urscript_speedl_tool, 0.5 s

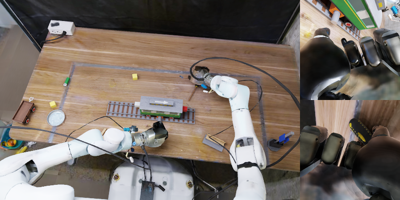R 272 1122 666, 20 93 29, 77 4 -64, 41, tips 33 -132 245, 35 -184 246, 32 -137 144, 51 -142 133, 63 -144 118. L 38 1077 370, 14 64 76, 99 -9 -11, 33, tips -43 144 235, -43 188 236, -17 148 143, 1 156 132, 19 161 122. Camera 1135, 0 90 44, 100 0 0

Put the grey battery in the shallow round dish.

speedl(in_tool([0.020, -0.004, -0.056, 0.00, 0.00, 0.00]), a=5) # right
rq_move(137) # right
set_thumb([0.000, 0.000, 0.000]) # right
set_index([0.000, 0.000, 0.000]) # right
set_middle([0.000, 0.000, 0.000]) # right
set_ring([0.000, 0.000, 0.000]) # right
set_little([0.000, 0.000, 0.000]) # right
speedl(in_tool([0.018, 0.000, 0.073, 0.00, 0.04, 0.01]), a=5) # left
rq_move(169) # left
set_thumb([0.000, 0.000, 0.000]) # left
set_index([0.000, 0.000, 0.000]) # left
set_middle([0.000, 0.000, 0.000]) # left
set_ring([0.000, 0.000, 0.000]) # left
set_little([0.000, 0.000, 0.000]) # left
